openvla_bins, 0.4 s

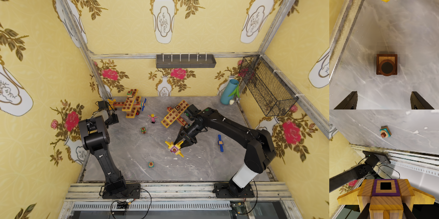R 73 189 731, -66 71 24, 74 66 12, 31. L -399 94 1020, -17 28 95, 93 -27 24, 63. Camera 882, -2 -65 -76

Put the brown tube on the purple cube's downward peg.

128 128 128 128 128 128 0 127 128 128 128 128 129 183
